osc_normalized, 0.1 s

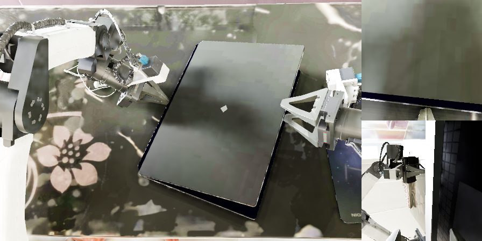R 301 -196 111, 43 84 -33, -11 -31 -94, 47. L 385 49 13, -23 -83 -51, -97 26 2, 0. Camera -13 -15 691, 45 3 -89, 1 -100 -3

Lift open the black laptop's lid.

[0.002, 0.000, 0.001, 0.005, 0.000, 0.001, 0.00, 0.000, 0.000, 0.000, 0.000, 0.000, 0.000, 1.00]
